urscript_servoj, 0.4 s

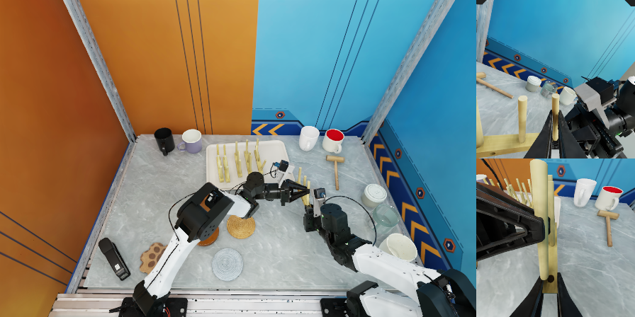R joints 24 65 17 16 12 7, 307 -205 89, 85 15 -51, 18 -98 1, 18. L joints -42 139 82 69 49 -37, 341 -185 152, -5 -99 13, -88 10 46, 8. Camera -129 51 874, 65 0 -76, 0 -100 0
servoj([0.4217, 1.1362, 0.2963, 0.2869, 0.2170, 0.1217]) # right
rq_move(207) # right
servoj([-0.7416, 2.4312, 1.4308, 1.2058, 0.8620, -0.6438]) # left
rq_move(234) # left

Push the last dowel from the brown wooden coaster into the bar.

rq_move(255) # right
servoj([-0.7637, 2.4400, 1.4171, 1.2305, 0.8364, -0.6415]) # left
rq_move(255) # left
